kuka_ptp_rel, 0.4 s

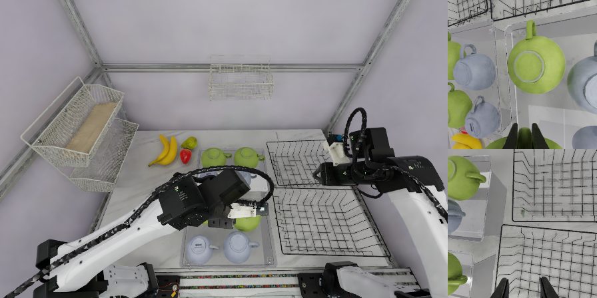R joints 4 69 85 -76 -8 5, 266 -257 281, 49 18 -85, 7 -98 -17, 30. L joints -62 80 91 -73 -8 37, 170 31 266, 35 -34 -87, -92 6 -39, 11. Camera -55 59 796, 64 -1 -76, -1 -100 1

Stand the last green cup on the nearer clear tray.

R: PTP_REL {A1 0.28, A2 2.57, A3 0.80, A4 2.23, A5 5.01, A6 -0.63}
R: GRIP(30.4)
L: PTP_REL {A1 5.14, A2 8.87, A3 5.53, A4 -7.03, A5 5.70, A6 -0.13}
L: GRIP(0.2)
